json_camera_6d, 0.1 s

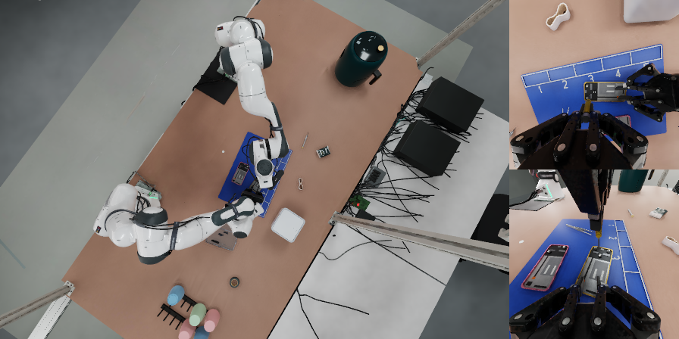R 4 115 1399, 22 -59 78, 95 30 -4, 30. L 47 19 1330, 1 9 100, -59 80 -7, 14. Camera 1423, 0 -12 -99
{"right": {"position": [0.004, 0.115, 1.399], "rotation": [0.213, -0.752, -0.624, 0.952, 0.302, -0.039], "gripper": 0.030}, "left": {"position": [0.047, 0.019, 1.330], "rotation": [0.807, 0.588, -0.055, -0.591, 0.804, -0.067], "gripper": 0.014}}

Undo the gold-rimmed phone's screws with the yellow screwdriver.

{"right": {"position": [0.002, 0.116, 1.403], "rotation": [0.216, -0.755, -0.618, 0.952, 0.304, -0.038], "gripper": 0.030}, "left": {"position": [0.045, 0.034, 1.329], "rotation": [0.808, 0.585, -0.076, -0.590, 0.802, -0.096], "gripper": 0.000}}
